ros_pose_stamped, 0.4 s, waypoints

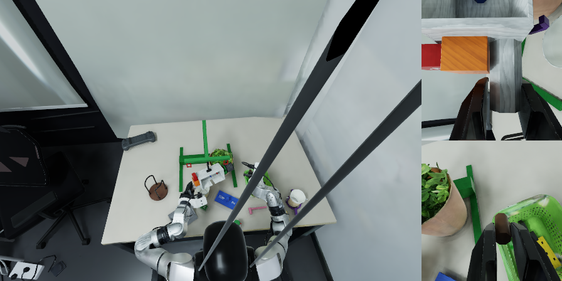R 400 -179 166, 82 -5 -57, -17 -97 -15, 14. L 346 115 175, 93 -20 -29, -33 -15 -93, 24. Camera -59 41 1023, 62 -3 -78, -6 -100 -1
right_pose: {position: {x: 0.3999, y: -0.1791, z: 0.1663}, orientation: {x: -0.880, y: 0.110, z: -0.461, w: 0.029}}
right_gripper: {position: 0.0138}
left_pose: {position: {x: 0.3462, y: 0.1153, z: 0.1751}, orientation: {x: -0.568, y: 0.569, z: -0.500, w: 0.321}}
left_gripper: {position: 0.0240}

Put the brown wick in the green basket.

right_pose: {position: {x: 0.4068, y: -0.2209, z: 0.1343}, orientation: {x: -0.894, y: 0.155, z: -0.403, w: -0.117}}
right_gripper: {position: 0.0000}
left_gripper: {position: 0.0000}
